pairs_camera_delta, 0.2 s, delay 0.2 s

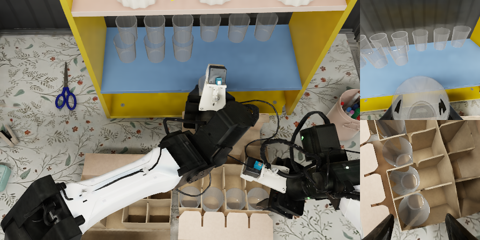R 188 157 778, -47 27 84, 29 -85 44, 68. L 63 -63 771, 3 -68 73, 100 9 3, 47. Camera 869, 0 -46 -89

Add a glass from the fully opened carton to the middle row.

R: position x=+0 y=+0 z=+0 grip=-1 | L: position x=+16 y=-13 z=-14 rotation rx=+3.3 ry=+3.4 rz=-0.7 grip=-11
